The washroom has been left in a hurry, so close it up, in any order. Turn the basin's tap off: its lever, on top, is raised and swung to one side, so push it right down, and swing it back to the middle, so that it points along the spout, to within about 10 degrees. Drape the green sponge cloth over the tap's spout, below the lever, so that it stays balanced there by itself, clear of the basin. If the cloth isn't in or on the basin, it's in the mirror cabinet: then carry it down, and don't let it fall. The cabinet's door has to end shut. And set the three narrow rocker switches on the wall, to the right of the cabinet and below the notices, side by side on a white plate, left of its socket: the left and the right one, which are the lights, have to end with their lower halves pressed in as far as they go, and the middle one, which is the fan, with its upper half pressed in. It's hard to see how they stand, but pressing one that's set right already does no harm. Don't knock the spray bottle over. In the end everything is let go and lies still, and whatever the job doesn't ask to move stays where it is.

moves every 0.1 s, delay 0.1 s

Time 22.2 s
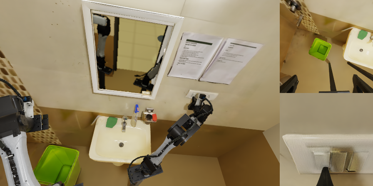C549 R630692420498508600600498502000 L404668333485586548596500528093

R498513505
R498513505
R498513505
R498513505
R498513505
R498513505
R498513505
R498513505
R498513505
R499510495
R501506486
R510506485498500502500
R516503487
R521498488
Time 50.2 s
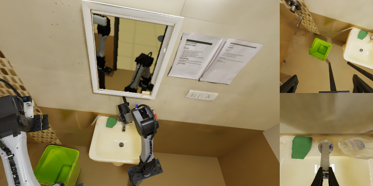C549 R513757403497584553600502502012 L404668333485586548596500528093

R500521497
R500524496
R500525495
R501525493497500498500
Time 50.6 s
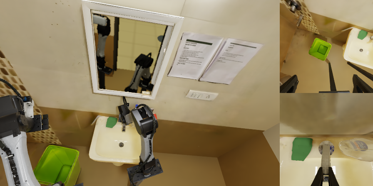C549 R512759403496583556600503503012 L404668333485586548596500528093

R502526491496500498500
R502527489495500498500
R503528487494500497500
R504528486493500497500
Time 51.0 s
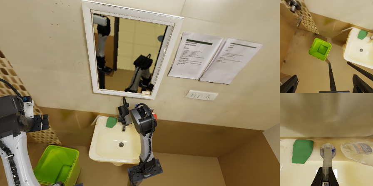C549 R511761405495581558600504503012 L404668333485586548596500528093

R505526485493500496500
R505525485492500496500
R505523484492500496500
R506523485492500496500
